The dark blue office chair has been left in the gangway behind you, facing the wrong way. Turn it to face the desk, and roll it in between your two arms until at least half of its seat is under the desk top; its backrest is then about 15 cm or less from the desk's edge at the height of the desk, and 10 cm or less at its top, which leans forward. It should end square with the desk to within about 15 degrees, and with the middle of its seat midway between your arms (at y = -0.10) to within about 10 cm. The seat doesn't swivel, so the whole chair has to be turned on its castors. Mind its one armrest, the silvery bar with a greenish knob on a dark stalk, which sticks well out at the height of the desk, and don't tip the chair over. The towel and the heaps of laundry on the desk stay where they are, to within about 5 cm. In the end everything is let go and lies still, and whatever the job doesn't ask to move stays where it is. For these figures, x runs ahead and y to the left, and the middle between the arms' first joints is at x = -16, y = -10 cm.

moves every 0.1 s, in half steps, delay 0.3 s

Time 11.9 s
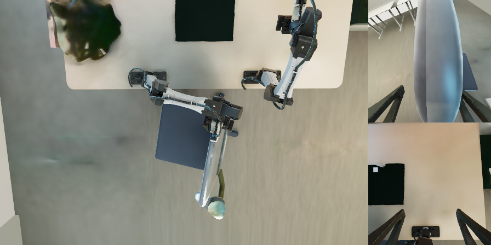C604 R592827292495587549600505501093 L517835160503558418404524513092

L507496580506466516500
L510498612510454523500
L509504639513440529500
L506512653514432536500
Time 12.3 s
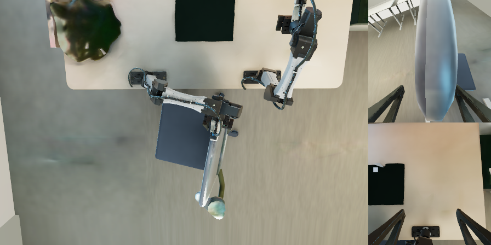C604 R592827292495587549600505501093 L517833167508558419402520505092

L498518660512428537500
L494516661512426537500
R496500501500498500500 L487518662511426536500
R493500501500496500500 L480518660509424535500
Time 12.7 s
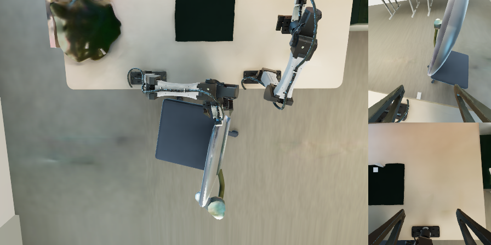C604 R592827292495587549600505501093 L519831187524563426403510477092

R471502504500486503500 L470520661507424532500
R450502507500474506500 L463520659505422530500
R410504508500456508500 L456518658506422527500
R385506507501442513500 L451516655504422526500
